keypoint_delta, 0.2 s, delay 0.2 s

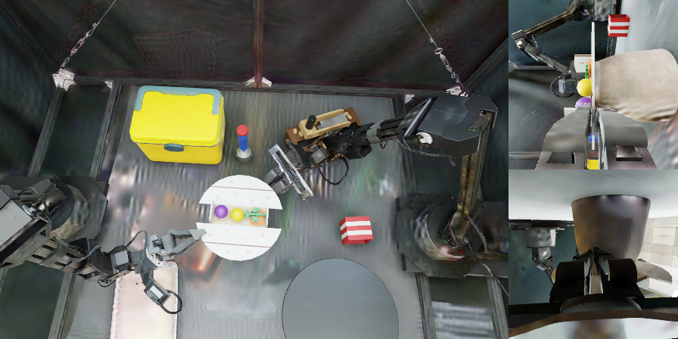R 12 796 256, -81 21 -54, 55 -1 -83, 0. L -119 759 154, 94 0 33, 0 100 0, 3. Camera 871, 0 93 37, 100 0 0

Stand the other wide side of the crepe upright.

R495496500499499500499500500 L500500500500495500500504500
